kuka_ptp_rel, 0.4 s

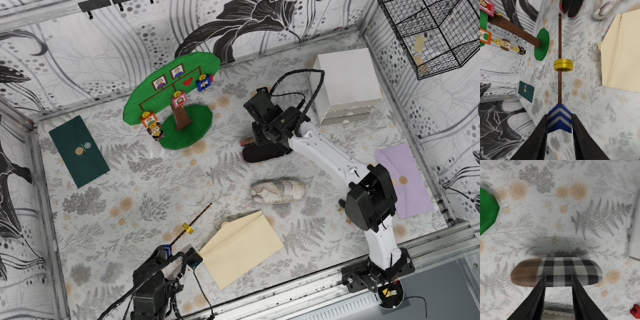R joints 25 125 109 -56 11 26, 463 -129 97, 35 -5 -94, -7 -100 3, 37. L joints -24 38 43 -51 -4 50, 205 232 190, 67 -19 -71, -72 -38 -58, 31. Camera 116 69 1112, 27 -9 -96, -31 -95 0

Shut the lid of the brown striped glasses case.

R: PTP_REL {A1 0.03, A2 0.06, A3 0.03, A4 0.00, A5 -0.01, A6 0.03}
R: GRIP(35.8)
L: GRIP(0.0)
